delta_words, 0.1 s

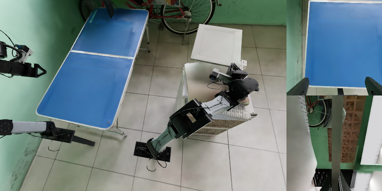R 405 603 444, 16 2 99, 1 -100 2, 10. L -622 558 440, 10 88 47, 98 -2 -18, 92. Camera 864, -8 90 44, 100 9 0

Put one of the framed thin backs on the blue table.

R left 32 up 1 away 69 tipaway 1 tipleft 1 close 10 L right 0 tipaway 0
